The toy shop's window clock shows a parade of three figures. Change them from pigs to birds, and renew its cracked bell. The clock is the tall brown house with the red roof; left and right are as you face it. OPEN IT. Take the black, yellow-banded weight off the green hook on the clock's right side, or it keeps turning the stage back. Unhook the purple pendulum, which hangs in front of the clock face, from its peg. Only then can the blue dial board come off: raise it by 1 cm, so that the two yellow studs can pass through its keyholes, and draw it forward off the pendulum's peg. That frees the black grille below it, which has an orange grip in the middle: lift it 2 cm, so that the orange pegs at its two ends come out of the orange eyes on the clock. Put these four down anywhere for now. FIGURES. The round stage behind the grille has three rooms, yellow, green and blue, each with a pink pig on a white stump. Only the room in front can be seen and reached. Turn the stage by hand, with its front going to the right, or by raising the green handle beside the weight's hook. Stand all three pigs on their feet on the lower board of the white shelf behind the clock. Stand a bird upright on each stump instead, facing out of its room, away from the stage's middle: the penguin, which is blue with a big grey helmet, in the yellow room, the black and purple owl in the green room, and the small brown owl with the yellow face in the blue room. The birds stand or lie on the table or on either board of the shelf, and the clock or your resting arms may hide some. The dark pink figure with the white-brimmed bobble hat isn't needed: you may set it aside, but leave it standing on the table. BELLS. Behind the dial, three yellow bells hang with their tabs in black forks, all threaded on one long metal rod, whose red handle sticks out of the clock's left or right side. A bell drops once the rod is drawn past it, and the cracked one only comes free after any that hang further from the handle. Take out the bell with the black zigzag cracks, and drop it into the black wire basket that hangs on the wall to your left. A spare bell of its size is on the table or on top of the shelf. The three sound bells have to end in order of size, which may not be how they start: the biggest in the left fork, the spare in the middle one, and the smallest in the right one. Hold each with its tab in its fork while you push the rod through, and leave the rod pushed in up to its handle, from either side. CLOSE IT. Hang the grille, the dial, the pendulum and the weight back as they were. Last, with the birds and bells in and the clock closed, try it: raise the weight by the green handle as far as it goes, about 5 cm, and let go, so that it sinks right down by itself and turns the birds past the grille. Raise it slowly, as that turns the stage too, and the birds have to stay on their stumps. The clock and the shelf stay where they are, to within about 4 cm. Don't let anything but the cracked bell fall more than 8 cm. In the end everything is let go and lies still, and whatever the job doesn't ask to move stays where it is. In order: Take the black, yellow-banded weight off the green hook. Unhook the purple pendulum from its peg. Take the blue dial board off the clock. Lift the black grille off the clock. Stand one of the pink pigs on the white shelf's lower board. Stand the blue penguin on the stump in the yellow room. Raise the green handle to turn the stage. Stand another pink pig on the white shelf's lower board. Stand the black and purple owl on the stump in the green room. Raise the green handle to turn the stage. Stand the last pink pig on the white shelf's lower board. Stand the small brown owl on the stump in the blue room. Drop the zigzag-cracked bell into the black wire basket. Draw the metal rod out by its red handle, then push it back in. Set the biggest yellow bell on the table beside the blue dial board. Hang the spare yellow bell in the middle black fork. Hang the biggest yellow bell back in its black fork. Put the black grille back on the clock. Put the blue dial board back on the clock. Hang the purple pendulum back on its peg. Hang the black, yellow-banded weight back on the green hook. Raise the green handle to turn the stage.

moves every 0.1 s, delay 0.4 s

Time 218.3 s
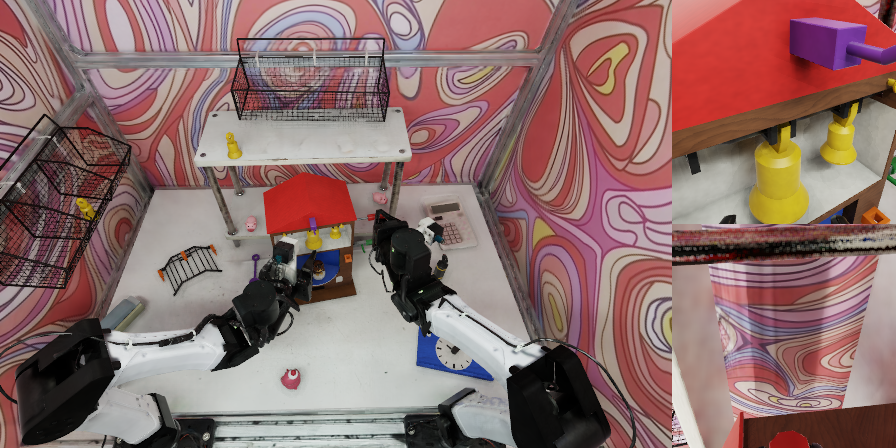C551 R526657382482513597503599487014 L485663362536504593593499464038

L506499514
L503500506
hold
hold
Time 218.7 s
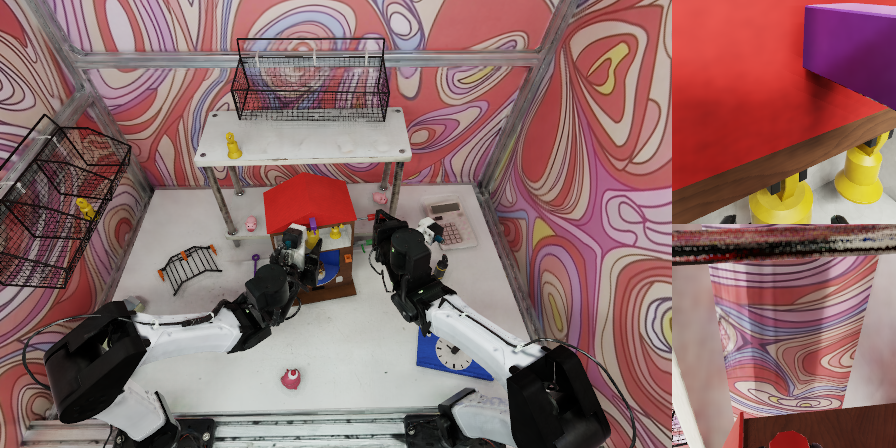C551 R526657382482513597503599487014 L488664371535504594594499465038

hold
hold
L500500500500500500462
L500500500500500500462
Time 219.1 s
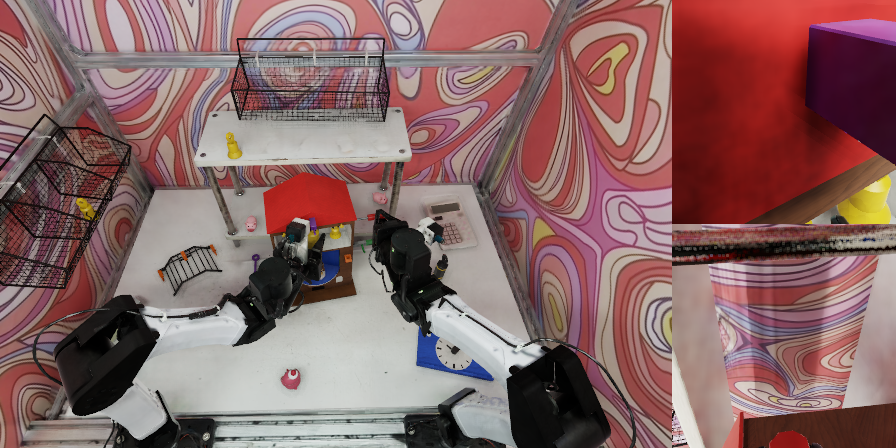C551 R526657382482513597503599487014 L489664374535504593594499465038

L501500500500501500473
L500500500500501500473
L500500500500501500473
hold
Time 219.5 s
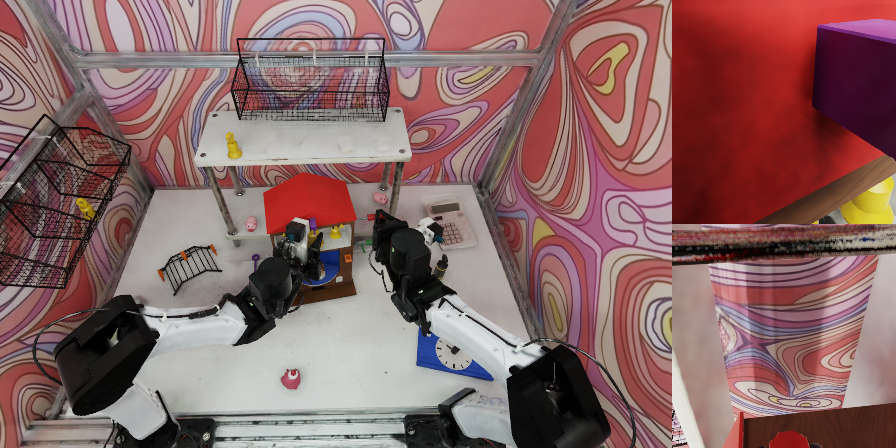C551 R526657382482513597503599487014 L489664374535504594594499465028

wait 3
R503500500 L500500499
R506500501 L499500498
R508500501 L499500498
R509500501 L499500498
R511500501 L499500498
R512500501 L498500498
R514500502 L499500498
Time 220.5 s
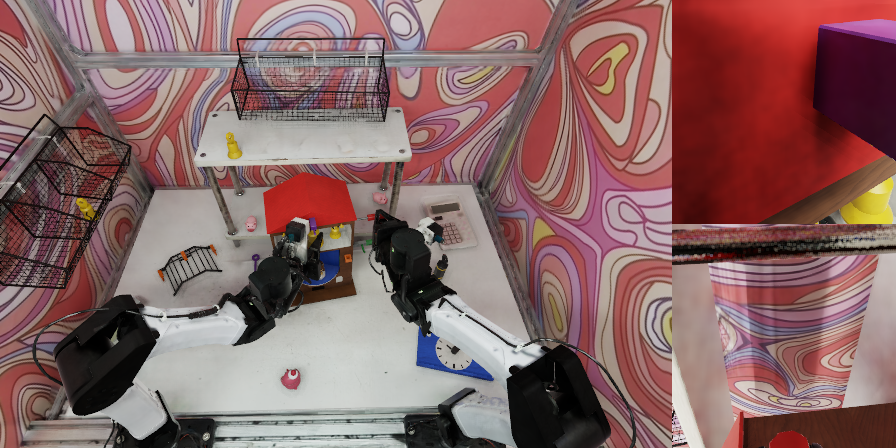C551 R526657382481513597503599487014 L489664374535504593593499465028

R517500502 L499500498
R519500503501503499500 L499500498
R522500503501504499500 L499500498
R523500503501505499500
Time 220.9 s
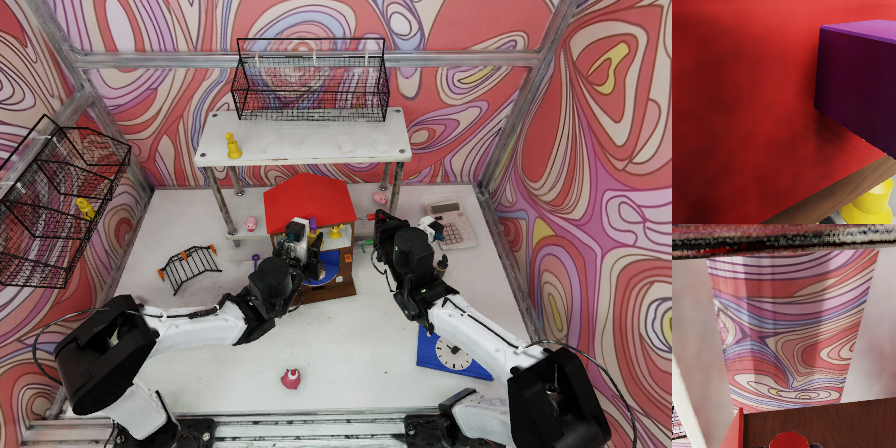C551 R526657382478514597503599487014 L489664374536504593593499464028

R524500503501507499500
R526500503501508499500
R528501504501508499500
R529501504501508499500
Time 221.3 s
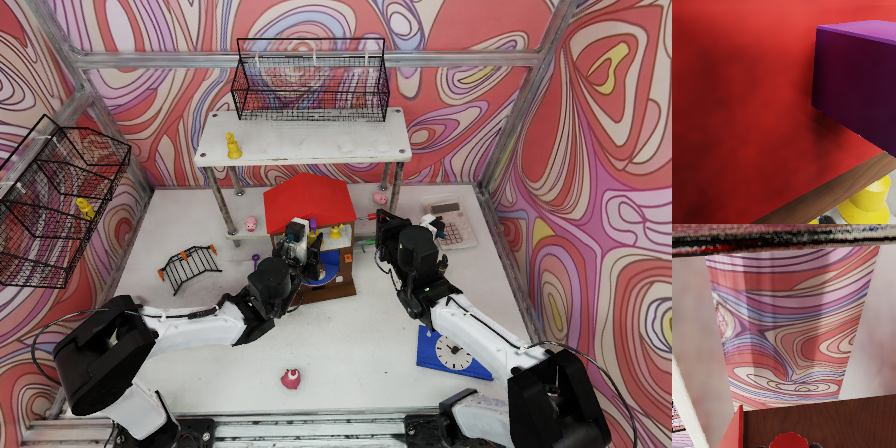C551 R526657382474514596503599487015 L489664374537504593593499463028

R529501504501508500500
R528501503501509500500
R527501503501509500500
R528501503501509500500
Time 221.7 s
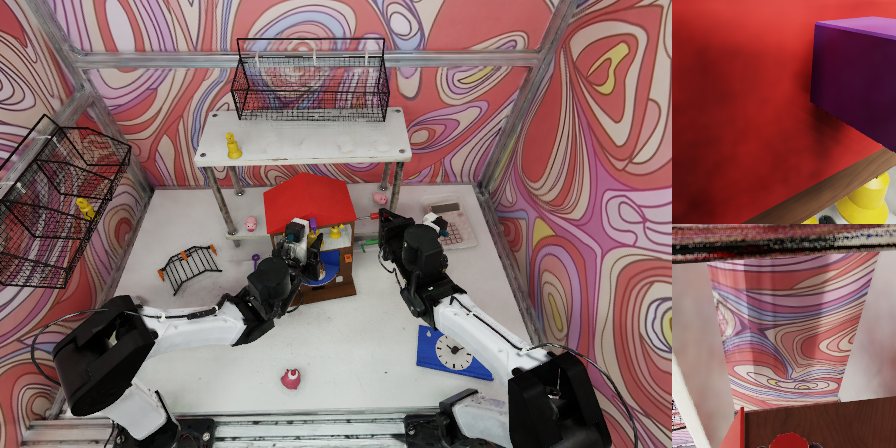C551 R528657383473514595504599487015 L489664374537504593593499463028

R527501503501508500500
R526501503501508500500
R520501501501507500500
R518501501501507500500
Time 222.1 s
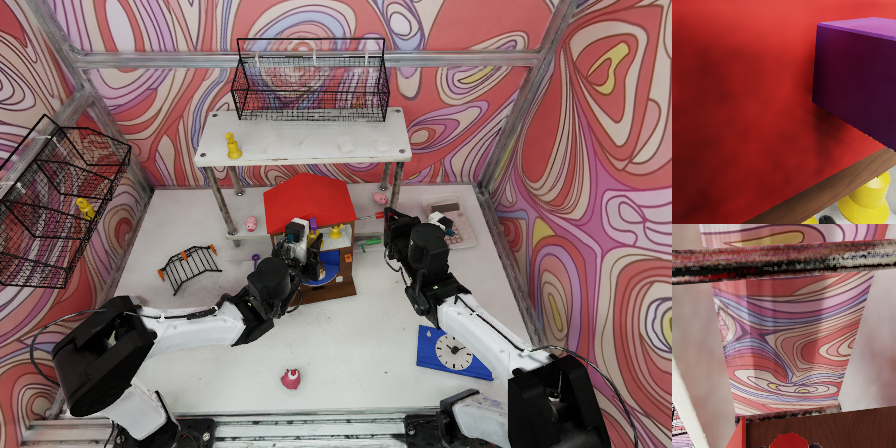C551 R531657383473514595504599487014 L489664374537504593593499463028

R518501501501507500500
R517500501501507500500
R517500501501507500500
R513500500501506500500
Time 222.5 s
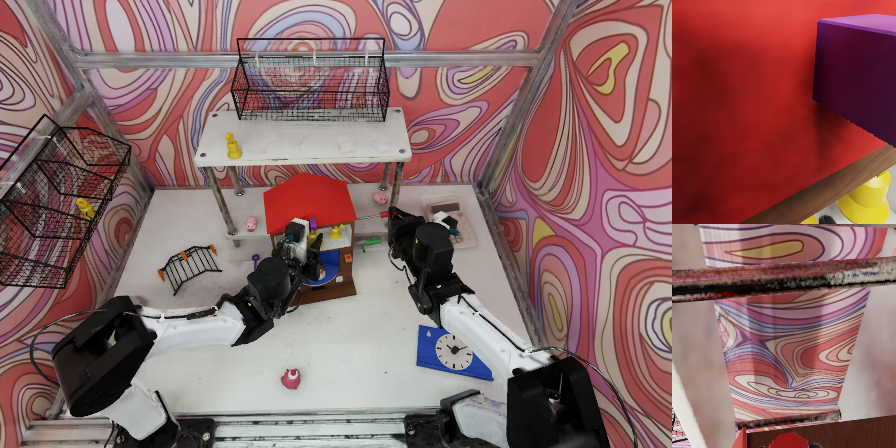C551 R533657384474514596503599487014 L489664374537505593593499463028

R507500499501503500500
R502500500
hold
hold
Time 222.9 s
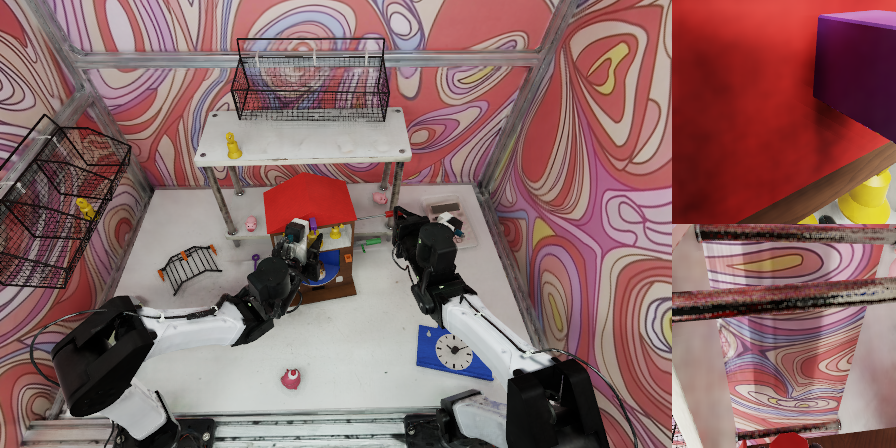C551 R537657384478513597503599487014 L489664374537505593593499463028

hold
L501501494
L502502487
L503502477
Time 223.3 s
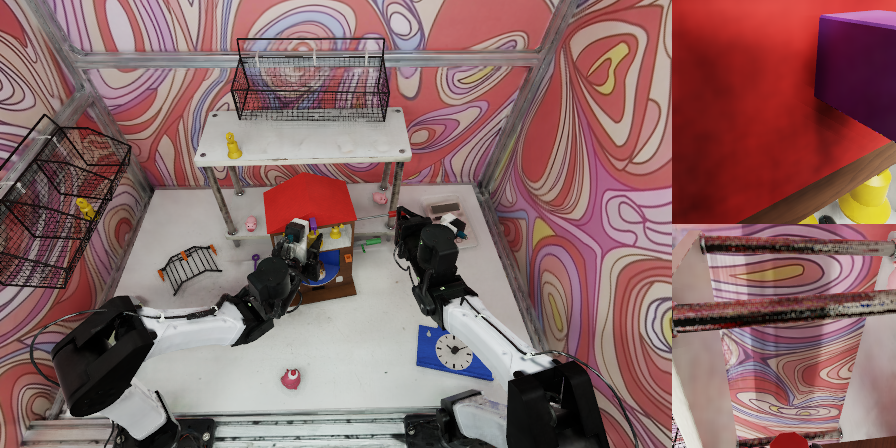C551 R538657384480513597503599488014 L489664374537505593593499463028

L505499469500498499490
L510497464500497498490
L513500463498496498490
L522511475494496499490
L529522487491496500490
L543535499491504502490
